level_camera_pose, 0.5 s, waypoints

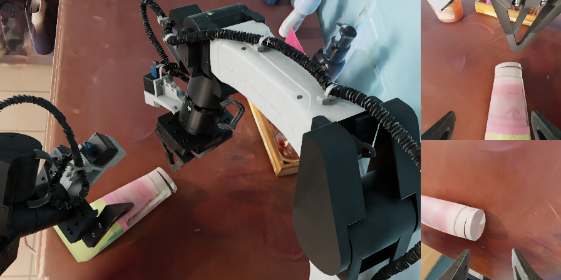R 55 622 318, -10 98 -17, 77 18 61, 48. L -58 631 266, 63 57 53, 65 -2 -76, 85. Camera 699, 13 86 49, 99 -15 0
R514655329490598483577518561048 L485658317563557553565498424085

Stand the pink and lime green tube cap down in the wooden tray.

R512654326509599488547507588094 L466652337568553550570472434085
